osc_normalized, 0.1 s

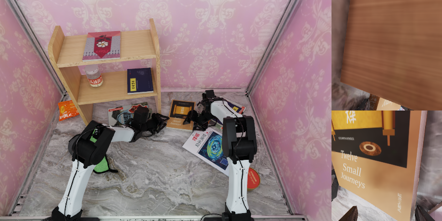R 462 -182 34, 14 51 -85, -18 -83 -53, 61. L 494 -58 28, 50 -76 -42, 22 -35 91, 44. Camera -121 -53 877, 63 0 -78, 0 -100 0

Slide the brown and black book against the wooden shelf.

[-0.034, 0.021, 0.003, 0.004, -0.007, -0.037, -0.33, -0.040, 0.020, -0.003, 0.003, 0.005, -0.042, 0.03]
